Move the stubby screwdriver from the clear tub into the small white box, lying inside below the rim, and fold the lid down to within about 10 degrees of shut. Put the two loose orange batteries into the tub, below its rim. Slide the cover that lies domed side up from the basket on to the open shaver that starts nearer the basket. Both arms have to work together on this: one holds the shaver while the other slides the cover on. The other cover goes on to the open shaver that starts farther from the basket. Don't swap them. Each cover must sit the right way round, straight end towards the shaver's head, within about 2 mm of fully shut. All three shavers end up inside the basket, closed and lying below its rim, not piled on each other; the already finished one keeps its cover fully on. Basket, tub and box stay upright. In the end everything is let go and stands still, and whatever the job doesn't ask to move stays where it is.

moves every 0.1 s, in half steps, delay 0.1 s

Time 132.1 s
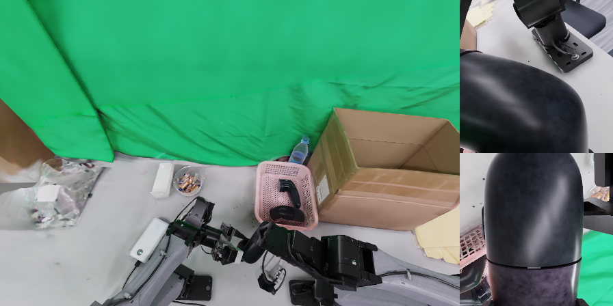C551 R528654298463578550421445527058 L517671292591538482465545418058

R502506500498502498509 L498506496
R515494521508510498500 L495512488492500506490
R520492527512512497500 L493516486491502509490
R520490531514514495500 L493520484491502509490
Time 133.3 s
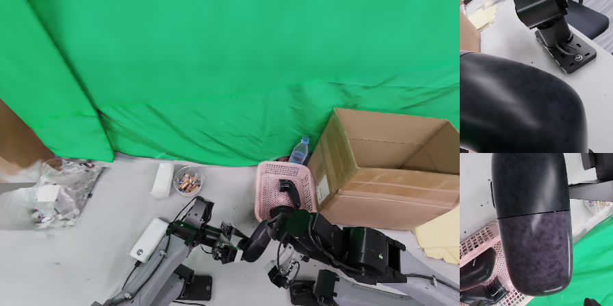C551 R540645302463580547432442545067 L517672292590540482464543417058

R617486519483578519500 L521506555483482549490
R617492513479590523500 L531500580480472563490
R615496507478598525500 L541496612479456577490
R614502503476602528500 L544498630476444590490
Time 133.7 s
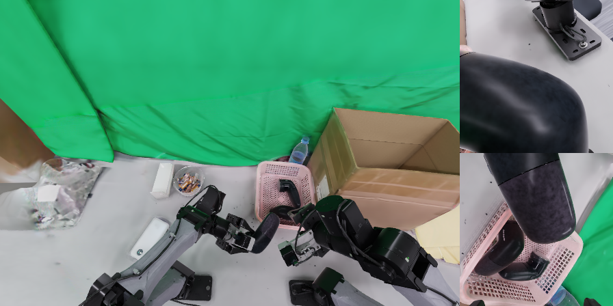C551 R555645306473581552469442575067 L524671305576563483462522410058

R612508497478602527500 L547496641480432591490
R608510491480602527500 L545498643484426593490
R601514482478600527500 L534506632491422589490
R595522478476600528500 L526506625497420584490
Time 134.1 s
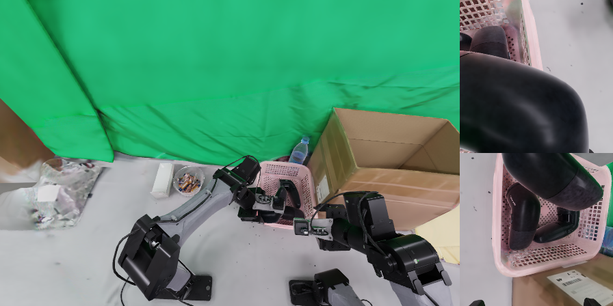C551 R571646307487583554525450583067 L537668327548588495485503401058

R592526472478602527500 L515510611503420578490
R588532468476600530500 L511512606509420574490
R586540465476602532500 L504520592512424567490
R582542463476602534500 L497526580514430565490
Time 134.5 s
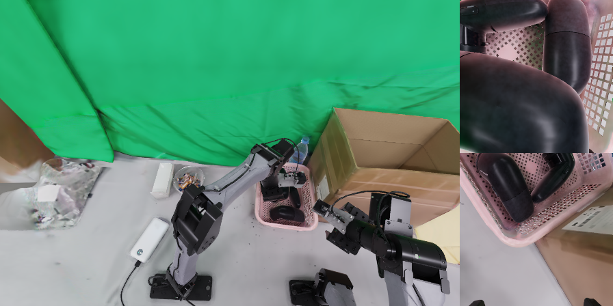C551 R583649306498585552568463563067 L545670343523597506514503401058

R577548457478600535500 L481548553508446558490
R575552453480600535500 L470566534503460552490
R573562445480600535500 L461584512497474544490
R569566442480596533500 L466588508498484536490
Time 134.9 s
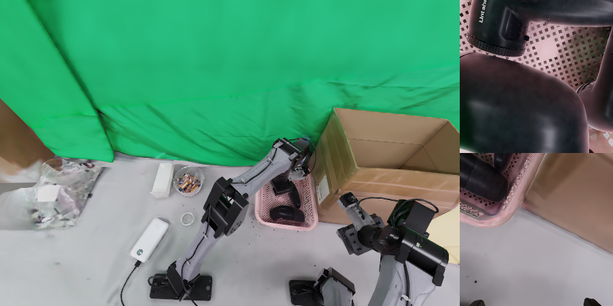C551 R595657302506589544597484520067 L546680349500600505532505406058

R563564444482586529500 L476582507504492526490
R557556448483576523500 L480578507507496520490
R548540459487558513500 L489570513511496513490
R538528468488544507500 L499558520515498509490
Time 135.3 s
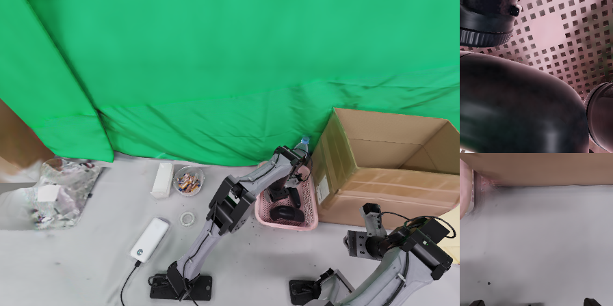C551 R603666296505593536598502480067 L543691347491600500534503406058

R526516474490528501500 L503536524516498507490
R519510477490516497500 L501524522514498507490
R513506477490510495500 L497522518512498507490
R511504477490508495500 L495522514511498509490
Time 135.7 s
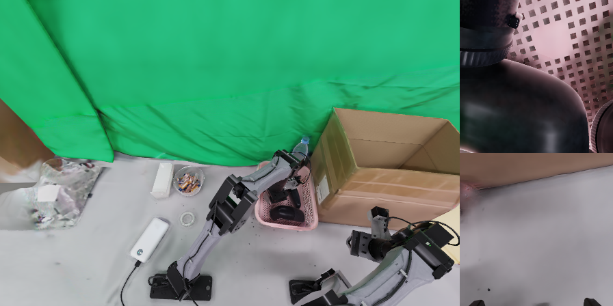C551 R605668296506593536596504472067 L544693348492600502534504406058

R511504477488508495500 L493520514511498509514
R510504475488508495500 L493520514511498509507
R509504477488506495500 L493518512509498509500
R507504480490504497500 L493514508506500508500
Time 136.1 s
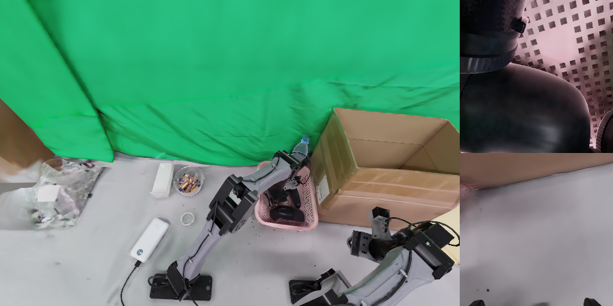C551 R606668294508594534595503469067 L544695349490599505535508407065

R503502484492502497500 L494508504504500506500
R501500490 L494502502
R498500494
R496500496
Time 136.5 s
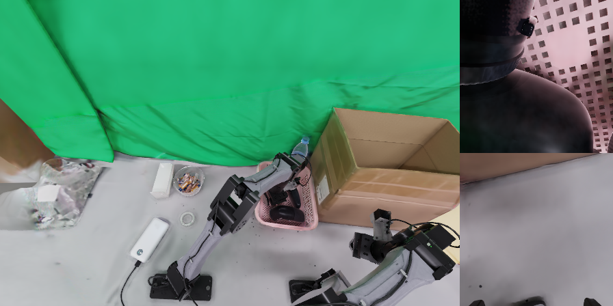C551 R607668293510594531595501467067 L543696349489599507535510407065

R496500498
R496498500
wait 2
L502478498
L504458498
L502424498502500496500
L498398496504500494500
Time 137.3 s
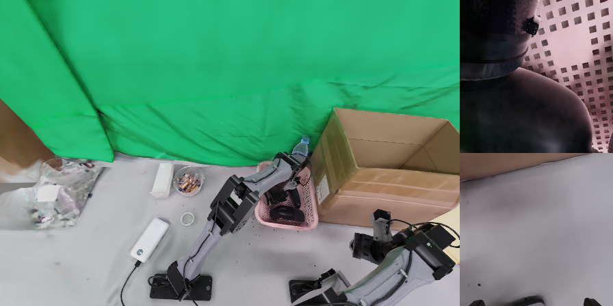C551 R607668293510595531595500468067 L544693351490599508535511407065

L477390485503498482500
L460380476504496470500
L446368465509494451500
L450358475516492433500
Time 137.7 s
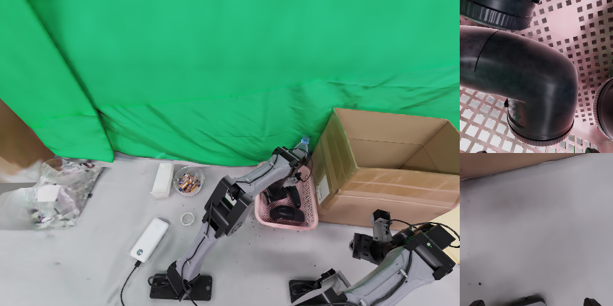C551 R607669292510595531595501468067 L538682346495599509538510408065

L454364477523492418500
L463372478528496410500
L468380476534500408500
L473378478540502405500
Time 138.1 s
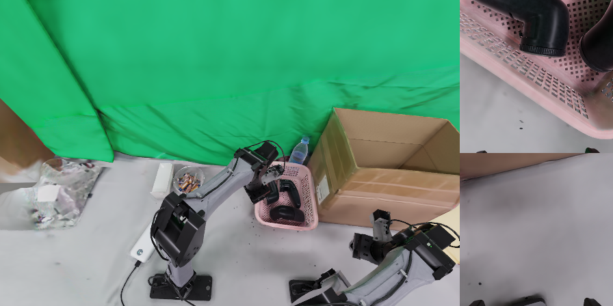C551 R607669292510595531595501468067 L523667339526595519550504413065

L485382483543504413500
L493386486543508421500
L506400494538510436500
L510416495531510448500
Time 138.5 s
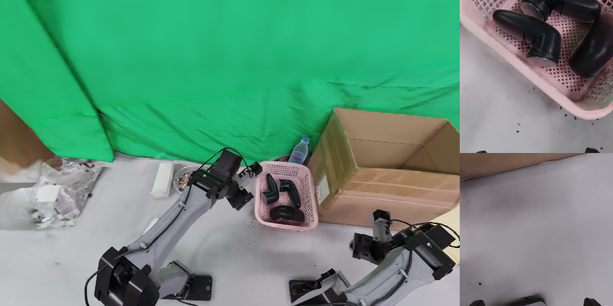C551 R607669292510595531595501468067 L515657335553577535555500416065

L518432501524512464500
L520442503518512473500
L520448503517510479500
L516454501515508483500
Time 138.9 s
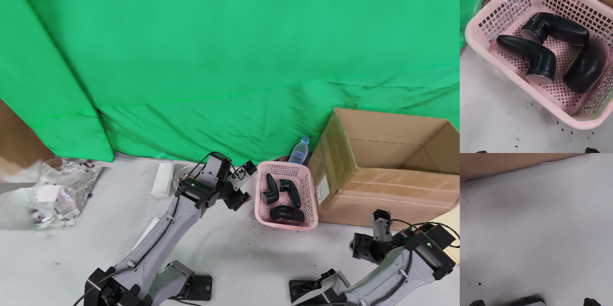C551 R607668293510595531595500468067 L516654335561570537553499415065

L514456501515508485500
L512456499513508485500
L510462499511506487500
L506472500509504491500
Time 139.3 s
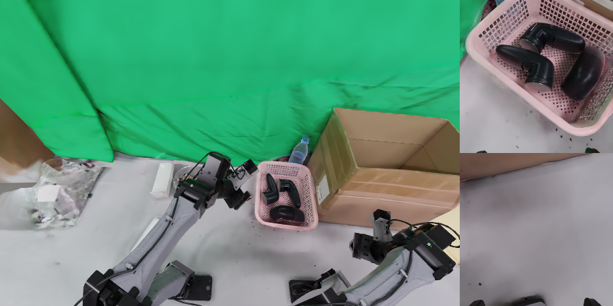C551 R607668293510595531595501468067 L517651335565566538552499414065

L504484502506502496500
L502492502
hold
hold
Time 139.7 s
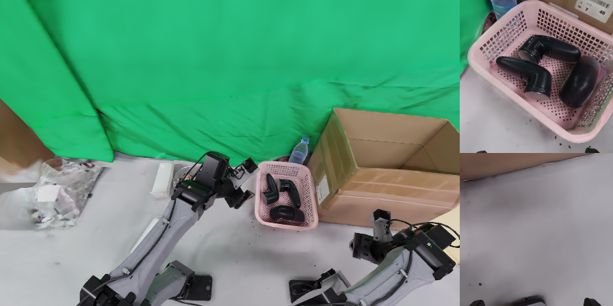C551 R607668293510595531595501468067 L518648335567563539551500414065

hold
hold
hold
hold
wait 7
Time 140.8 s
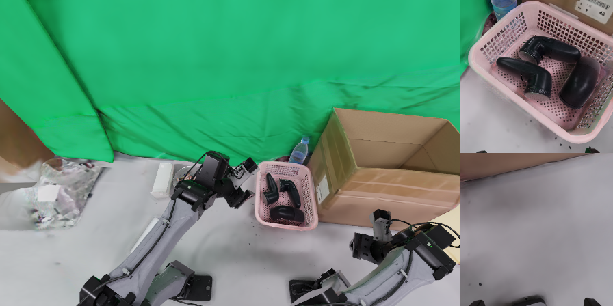C551 R607668293510595531595501468067 L518648335567563539551500414065

done
